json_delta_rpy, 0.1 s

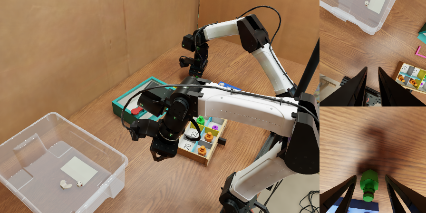R 460 -309 18, -1 1 -100, 25 -97 -1, 62. L 238 305 193, 26 12 -96, 46 -89 1, 25. Camera -44 666 779, 46 -60 -66, -79 -61 0

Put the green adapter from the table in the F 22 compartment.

{"right": {"position": {"x": -0.3, "y": 0.3, "z": -0.4}, "grip": 0.69}, "left": {"grip": 0.26}}
